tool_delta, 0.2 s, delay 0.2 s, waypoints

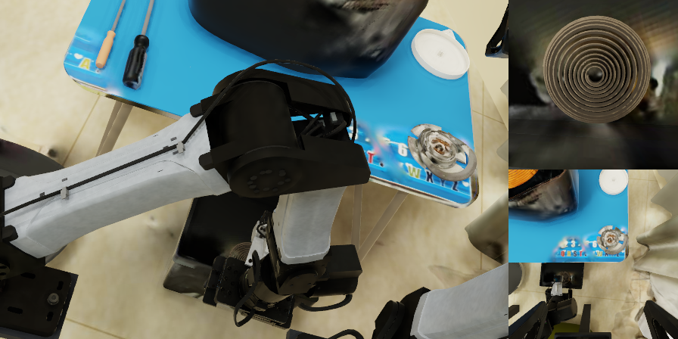R 452 408 520, 6 89 44, 99 0 -13, 95. L 267 881 418, 1 97 22, 98 3 -18, 79. Camera 988, 25 77 58, 95 -31 0

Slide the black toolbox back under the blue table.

R500500500500500500501 L599497519502543494501
